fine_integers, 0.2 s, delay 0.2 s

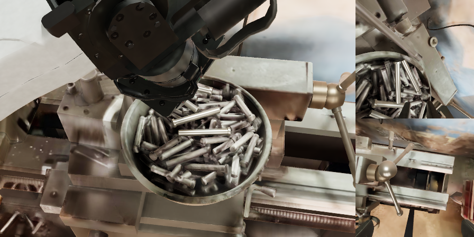R 274 -354 302, 44 2 -90, 1 -100 -1, 94. L 274 -36 290, 55 -12 -83, 63 -58 51, 17. Camera -65 -38 683, 56 1 -83, 0 -100 -2
27379,-35351,30214,-30467,-124,-7018,9400,27432,-3550,28962,24232,11804,6515,1739

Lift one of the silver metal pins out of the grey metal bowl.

27378,-35349,30216,-30466,-125,-7018,9400,27482,-3084,28048,24677,12007,7102,1734
